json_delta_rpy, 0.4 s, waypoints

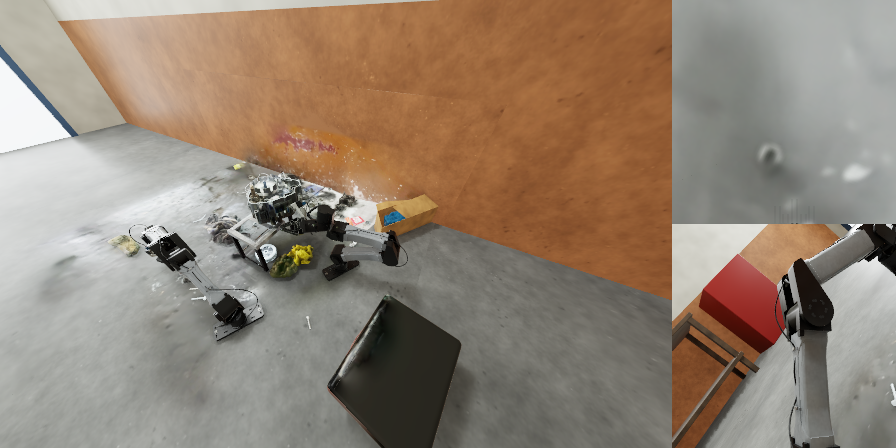R 126 -41 316, 31 94 12, 63 -10 -77, 40. L 477 482 25, 12 17 -98, 81 -59 0, 7. Camera -491 77 903, 61 -38 -69, -52 -85 0

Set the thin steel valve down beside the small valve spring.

{"right": {"position": {"x": 0.2, "y": 0.2, "z": 0.0}, "grip": 0.44}, "left": {"position": {"x": -2.4, "y": -1.9, "z": -2.0}, "rotation": {"roll": -0.2, "pitch": 0.1, "yaw": 0.0}, "grip": 0.00}}
